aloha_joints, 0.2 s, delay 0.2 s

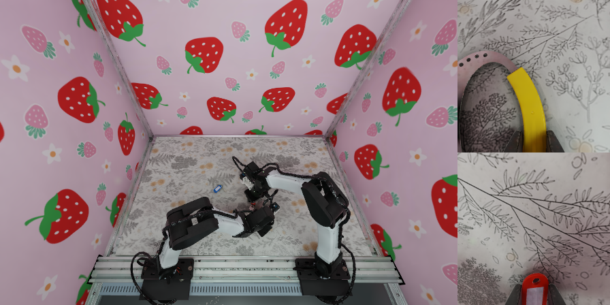R joints 38 114 73 -39 -7 4, 300 -48 17, 5 19 -98, 56 -82 -13, 21. L joints -68 113 55 9 -10 -10, 195 -111 14, 39 -53 -75, -82 -58 -1, 20. Camera -112 61 888, 63 0 -77, 0 -100 0
[-1.195, 1.971, 0.954, 0.152, -0.169, -0.170, 0.22, 0.665, 1.995, 1.282, -0.686, -0.114, 0.070, 0.24]

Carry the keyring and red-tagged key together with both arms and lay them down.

[-1.195, 1.856, 1.031, -0.048, -0.165, -0.185, 0.00, 0.671, 1.974, 1.407, -0.839, -0.122, 0.069, 0.00]
